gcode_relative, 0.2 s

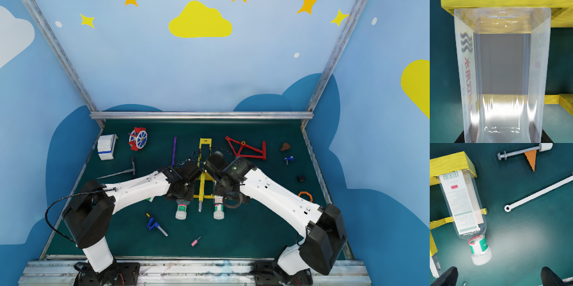R 233 -134 160, 26 -10 -96, -29 -96 2, 79. L 282 66 46, 27 -1 -96, -5 -100 -1, 50. Camera -99 -61 871, 63 -1 -78, -1 -100 0

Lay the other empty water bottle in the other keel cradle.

T1 G91 G1 X0.0 Y0.0 Z0.0 A0.0 B0.0 C0.0 S80.0
T2 G91 G1 X5.1 Y-1.6 Z0.2 A0.0 B0.0 C0.0 S48.1
